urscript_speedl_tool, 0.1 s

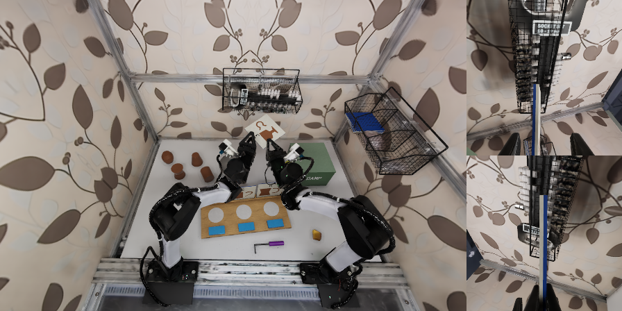R 145 579 545, -24 -25 94, 3 96 27, 5. L 70 569 561, 28 -29 92, -6 -96 -28, 43. Camera 898, -1 77 63, 100 1 0

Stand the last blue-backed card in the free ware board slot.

speedl(in_tool([0.000, 0.004, -0.001, -0.02, 0.00, 0.04]), a=5) # right
rq_move(255) # right
speedl(in_tool([-0.012, 0.004, 0.020, -0.02, -0.04, -0.01]), a=5) # left
rq_move(134) # left
